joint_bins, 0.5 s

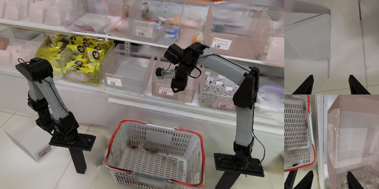R joints 59 109 116 -81 14 -29, 243 -74 526, 34 10 -93, 94 -8 33, 60. L joints 61 111 32 -9 -3 84, 107 608 190, -2 7 -100, -40 -92 -5, 60. Camera -555 11 1118, 76 8 -64, 14 -99 4

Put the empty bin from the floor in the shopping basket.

128 128 129 128 128 128 162 133 157 129 158 127 135 161
